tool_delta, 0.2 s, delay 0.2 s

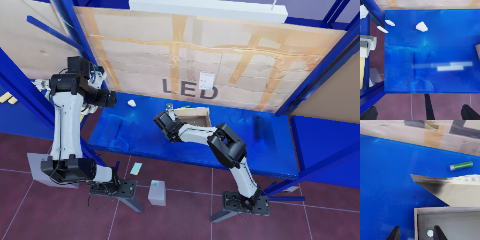R -29 866 550, -5 63 78, 100 -1 7, 38. L -301 619 488, 5 89 46, 99 1 -14, 95. Camera 938, 2 84 54, 100 -3 0

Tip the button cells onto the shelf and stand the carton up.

R490496515503500499492
